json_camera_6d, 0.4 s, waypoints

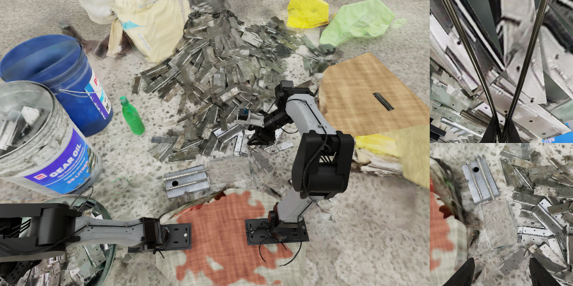R 131 -27 804, -54 39 75, 12 -84 52, 62. L -539 354 661, 11 41 91, -89 -36 27, 12. Camera 959, 0 -51 -86
{"right": {"position": [0.131, -0.027, 0.804], "rotation": [-0.835, -0.367, -0.409, 0.116, -0.845, 0.522], "gripper": 0.062}, "left": {"position": [-0.539, 0.354, 0.661], "rotation": [-0.439, 0.838, -0.324, -0.892, -0.364, 0.268], "gripper": 0.012}}

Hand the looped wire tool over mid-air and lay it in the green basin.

{"right": {"position": [0.131, -0.026, 0.805], "rotation": [-0.835, -0.369, -0.408, 0.117, -0.844, 0.524], "gripper": 0.062}, "left": {"position": [-0.541, 0.360, 0.671], "rotation": [-0.443, 0.840, -0.314, -0.893, -0.380, 0.243], "gripper": 0.000}}
